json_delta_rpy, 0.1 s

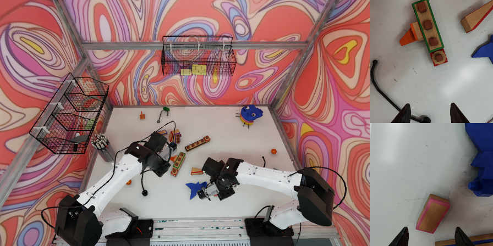R 142 -97 61, 2 2 -100, 92 38 2, 52. L 228 163 142, 24 -22 -95, -69 -72 -1, 45. Camera -116 69 891, 63 -1 -78, -1 -100 0

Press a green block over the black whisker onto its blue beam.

{"right": {"position": {"x": -0.3, "y": -0.4, "z": -0.4}, "rotation": {"roll": -0.1, "pitch": 0.0, "yaw": -0.2}}, "left": {"grip": 0.50}}
